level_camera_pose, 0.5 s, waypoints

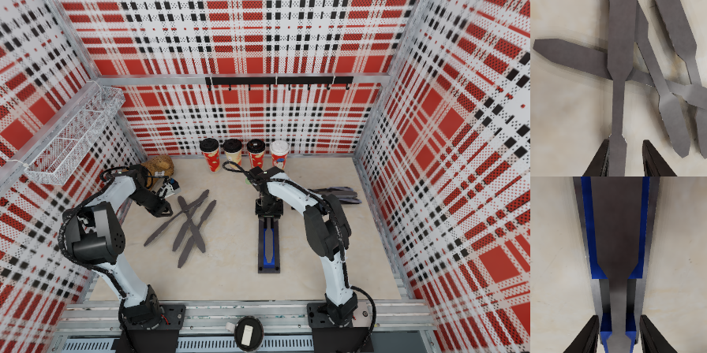R 11 794 450, 0 100 -3, 100 0 -1, 37. L -399 796 485, 29 95 12, 74 -15 -66, 29. Camera 883, 0 76 64, 100 1 0
R503698362500600497600500499037 L400699371529595512574485434029

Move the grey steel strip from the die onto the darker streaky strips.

R502700363501600498600499500038 L402697372535593514571483432028
